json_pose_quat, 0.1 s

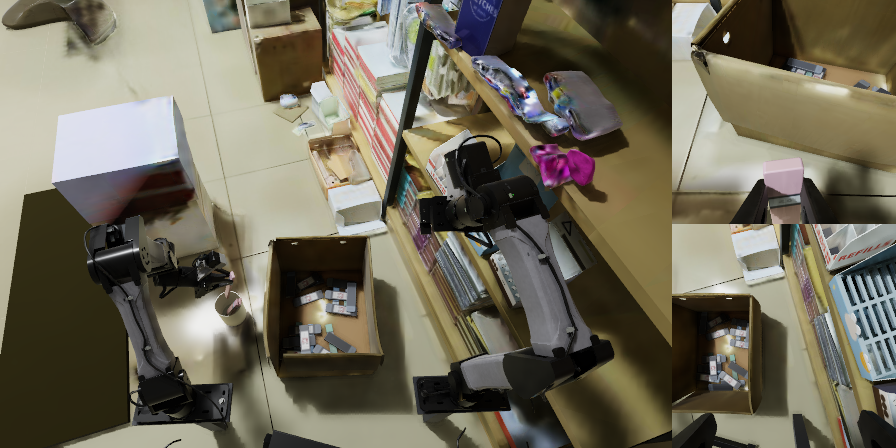R 282 -258 169, 48 0 -88, 0 -100 0, 92. L 349 274 -222, 19 -83 -53, -97 -24 2, 22. Camera -161 -7 837, 55 -3 -84, -4 -100 1
{"right": {"position": [0.282, -0.258, 0.169], "rotation": [0.001, 0.969, 0.002, 0.245], "gripper": 0.092}, "left": {"position": [0.349, 0.274, -0.222], "rotation": [0.307, 0.691, -0.534, 0.377], "gripper": 0.022}}

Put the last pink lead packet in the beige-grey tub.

{"left": {"position": [0.349, 0.279, -0.252], "rotation": [0.305, 0.692, -0.536, 0.376], "gripper": 0.012}}
